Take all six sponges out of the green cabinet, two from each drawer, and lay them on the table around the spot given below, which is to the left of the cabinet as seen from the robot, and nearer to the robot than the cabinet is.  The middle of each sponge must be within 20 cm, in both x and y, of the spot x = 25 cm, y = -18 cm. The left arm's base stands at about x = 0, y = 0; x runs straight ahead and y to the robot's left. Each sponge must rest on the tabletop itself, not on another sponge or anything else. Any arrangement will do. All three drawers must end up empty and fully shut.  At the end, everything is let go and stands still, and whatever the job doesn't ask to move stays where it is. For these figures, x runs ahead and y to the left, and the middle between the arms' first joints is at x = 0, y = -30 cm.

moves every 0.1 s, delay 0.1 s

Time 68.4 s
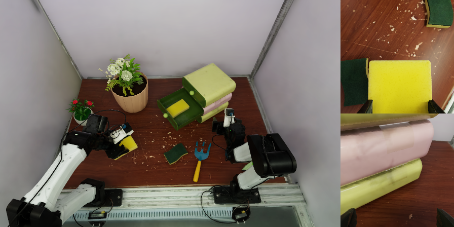C557 R565710380497533594600496504089 L444701332544586526556497417053

L497534490505505496490
L501535493506505496490
L502533498506504496490
L503528502507503496490
L504522505507502496490
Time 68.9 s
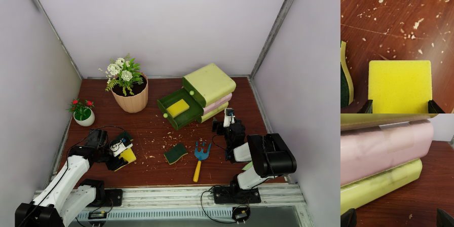C557 R565710380497533594600496504089 L442717327545586525554496416053

L505517505507502496490
L505508505506501496490
L505506505505501496490
L504505504504501496490
L504507502502502497490
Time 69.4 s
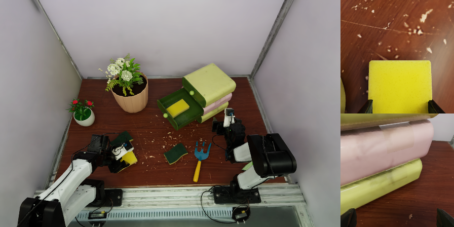C557 R565710380497533594600496504089 L442725328545584529554500416053

L504507500502502497490
L504505501502501497490
L504505500502501497490
L504505500502501497490
L503504500502502497490
